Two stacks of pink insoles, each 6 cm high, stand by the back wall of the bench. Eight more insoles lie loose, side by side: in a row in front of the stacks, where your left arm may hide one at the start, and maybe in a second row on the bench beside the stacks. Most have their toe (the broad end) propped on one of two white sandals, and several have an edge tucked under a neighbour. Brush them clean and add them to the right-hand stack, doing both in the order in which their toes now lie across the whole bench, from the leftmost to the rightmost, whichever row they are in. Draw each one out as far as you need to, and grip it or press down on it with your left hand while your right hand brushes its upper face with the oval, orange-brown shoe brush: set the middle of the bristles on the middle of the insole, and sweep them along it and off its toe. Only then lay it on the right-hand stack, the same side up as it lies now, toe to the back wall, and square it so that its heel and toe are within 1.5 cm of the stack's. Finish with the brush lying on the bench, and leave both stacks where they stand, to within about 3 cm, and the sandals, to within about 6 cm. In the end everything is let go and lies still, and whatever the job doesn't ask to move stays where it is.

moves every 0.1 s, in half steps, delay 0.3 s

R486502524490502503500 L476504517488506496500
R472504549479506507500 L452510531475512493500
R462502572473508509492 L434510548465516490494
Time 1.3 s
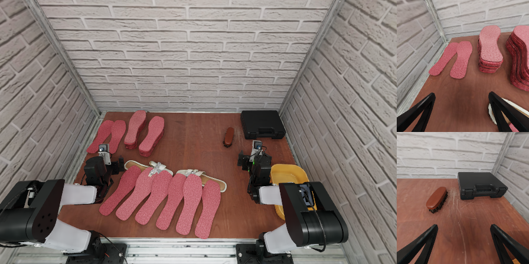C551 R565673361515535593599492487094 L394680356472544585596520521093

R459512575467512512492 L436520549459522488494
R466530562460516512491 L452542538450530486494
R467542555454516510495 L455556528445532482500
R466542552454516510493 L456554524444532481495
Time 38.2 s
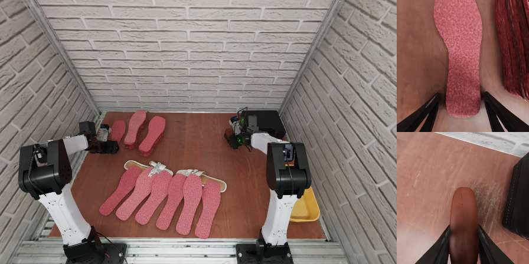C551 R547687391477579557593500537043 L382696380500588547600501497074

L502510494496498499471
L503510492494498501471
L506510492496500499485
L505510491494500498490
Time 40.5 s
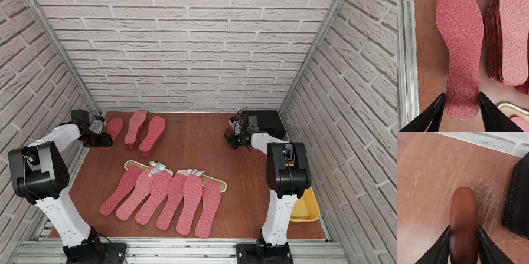C551 R547687391477579557593500537043 L382679377501592539600499500057

L497490510
L499506504
L499508502
L500508500
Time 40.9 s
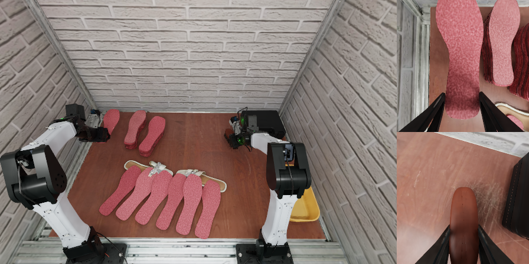C551 R547687391477579557593500537043 L382670380499588547600502500057

L500508500
L501510498
L501510498
L501510498
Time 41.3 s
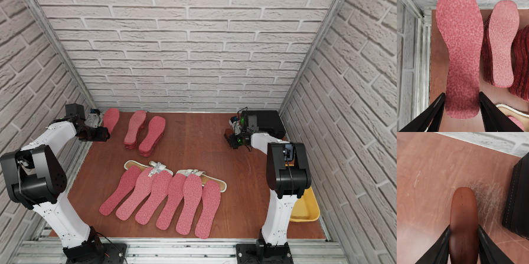C551 R547687391477579557593500537043 L381670380498588548600502500057

L501510498
L501510498
L502510497
L502510497
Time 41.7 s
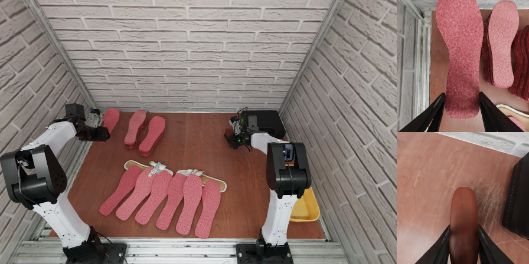C551 R547687391477579557593500537043 L381670380498588548600502499057

L500508497
L500508497
L502508497
L502508497
L502506497
L501504498
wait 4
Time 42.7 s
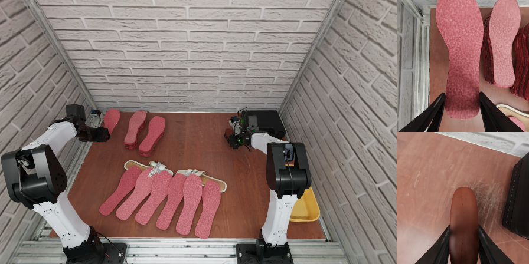C551 R547687391477579557593500537043 L381671380499588547600502499057

L528498497504506501490
L558496495510514500490
L583488492514522501490
L591462501523526503490
L587438512529530502490
L583436514529532502490
L583446512522536502490
